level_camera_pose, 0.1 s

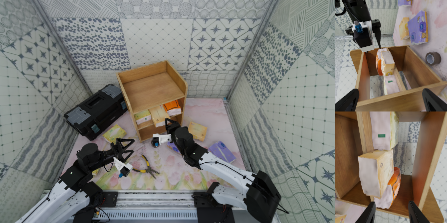R 2 628 423, -42 22 88, -11 -97 20, 44. L -178 647 299, 79 25 56, -21 97 -13, 90. Camera 881, 0 78 63, 100 0 0
R501657356458522588489403520044 L456662325579525556479597487090

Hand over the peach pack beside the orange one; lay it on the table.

R499664358468515593496401515086 L456662325579525556479597486091
